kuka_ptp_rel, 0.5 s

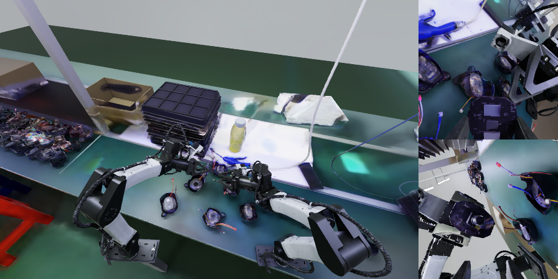R joints 25 77 27 31 -44 91, 268 -57 161, 32 92 -23, -30 -13 -94, 32. L joints -23 95 57 -3 58 -10, 306 21 166, 3 -94 -35, -69 -27 67, 41. Camera -118 -3 831, 68 1 -73, 4 -100 2

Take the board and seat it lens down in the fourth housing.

R: PTP_REL {A1 5.00, A2 -4.25, A3 7.55, A4 -27.85, A5 5.72, A6 -24.16}
R: GRIP(32.2)
L: PTP_REL {A1 -3.42, A2 3.99, A3 14.81, A4 -26.10, A5 -17.77, A6 7.97}
L: GRIP(29.9)
